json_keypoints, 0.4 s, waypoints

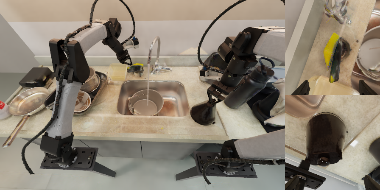R 227 -311 320, -4 -7 -100, 59 -80 3, 92. L 529 111 293, 24 -45 -86, -94 -34 -8, 71. Camera -85 -5 718, 62 4 -78, 4 -100 -2
{"right": {"points": [232.6, -302.1, 439.8, 194.2, -265.6, 318.5, 260.7, -355.8, 322.0]}, "left": {"points": [500.4, 164.9, 396.3, 486.4, 95.4, 289.3, 572.0, 126.5, 296.9]}}

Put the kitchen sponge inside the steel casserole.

{"right": {"points": [226.7, -297.7, 449.5, 190.6, -253.1, 330.0, 265.6, -337.4, 329.1]}, "left": {"points": [500.4, 165.1, 399.7, 487.0, 94.3, 293.1, 573.2, 126.4, 301.0]}}
